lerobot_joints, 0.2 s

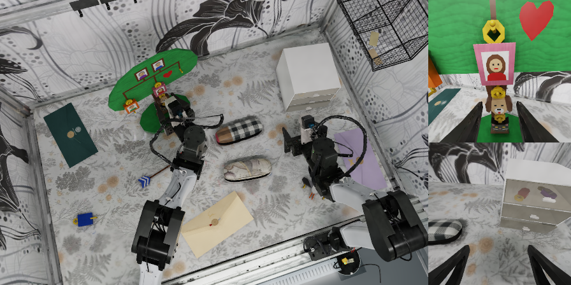R joints 3 85 20 40 5 -1, 372 -303 80, 90 -6 -43, -4 -100 6, 92. L joints -35 129 80 46 -50 -1, 546 86 181, 96 26 0, 26 -96 -4, 53. Camera 116 69 1112, 27 -9 -96, -31 -95 0
{"right_j1.pos": 2.7, "right_j2.pos": 85.4, "right_j3.pos": 20.3, "right_j4.pos": 39.6, "right_j5.pos": 5.5, "right_j6.pos": -1.2, "right_grip.pos": 100, "left_j1.pos": -34.9, "left_j2.pos": 128.5, "left_j3.pos": 80.5, "left_j4.pos": 45.6, "left_j5.pos": -49.8, "left_j6.pos": -0.9, "left_grip.pos": 58}

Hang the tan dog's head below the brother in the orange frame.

{"right_j1.pos": 2.7, "right_j2.pos": 85.4, "right_j3.pos": 20.3, "right_j4.pos": 39.6, "right_j5.pos": 5.5, "right_j6.pos": -1.2, "right_grip.pos": 100, "left_j1.pos": -34.9, "left_j2.pos": 128.5, "left_j3.pos": 80.5, "left_j4.pos": 45.6, "left_j5.pos": -49.6, "left_j6.pos": -1.0, "left_grip.pos": 55}
